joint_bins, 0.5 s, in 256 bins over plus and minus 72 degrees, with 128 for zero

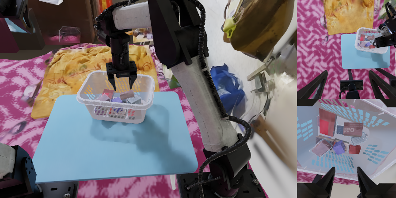R joints 34 135 116 -75 -2 26, 368 18 150, -7 -1 -100, 13 -99 0, 53. L joints 11 78 97 -85 6 12, 273 266 404, 43 -3 -90, -3 -100 1, 93. Camera -166 -11 576, 73 -10 -67, -9 -99 5

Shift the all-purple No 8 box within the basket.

131 141 142 127 127 109 146 128 128 128 128 128 128 254
